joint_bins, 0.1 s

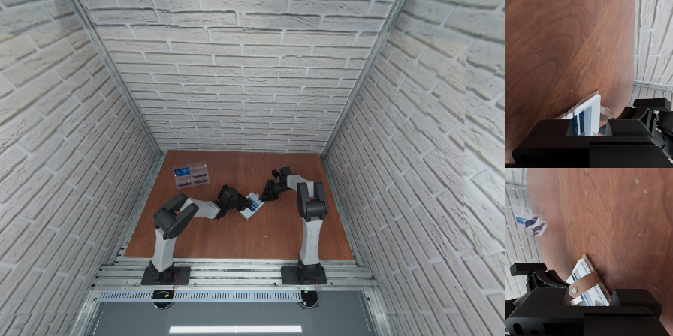R joints 6 125 80 -33 -50 16, 369 -129 36, 6 77 -63, -5 -63 -78, 18. L joints -41 119 57 25 3 -88, 352 -70 29, 58 -56 -59, 42 -41 81, 13. Camera -118 -52 935, 62 -2 -78, -1 -100 2

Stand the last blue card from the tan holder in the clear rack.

128 128 128 128 128 128 68 128 127 127 127 128 128 45
